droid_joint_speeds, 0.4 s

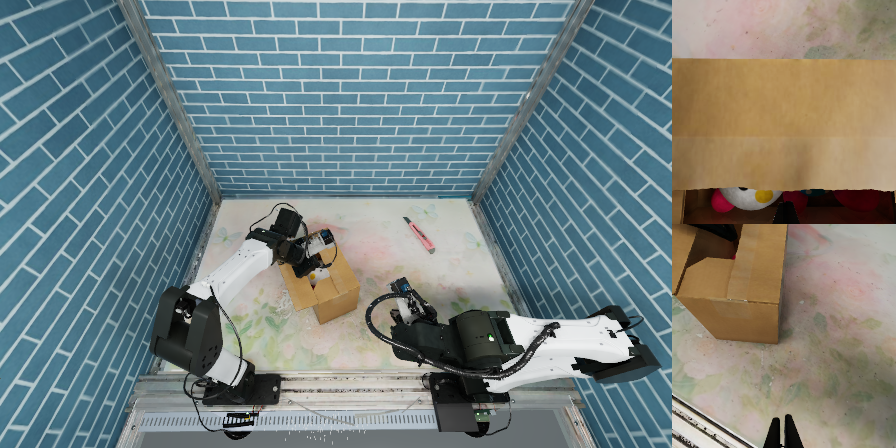R joints 89 59 61 -64 41 50, 116 -83 248, 65 34 -68, 47 -88 2, 0. L joints -22 87 66 -43 24 38, 306 110 160, 22 -53 -82, -91 -41 2, 0. Camera -131 62 880, 64 -1 -77, -1 -100 1

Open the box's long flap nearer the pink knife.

[0.00, 0.00, 0.00, 0.00, 0.00, 0.00, 1.00, -0.04, 0.05, 0.09, -0.04, -0.01, -0.04, 1.00]
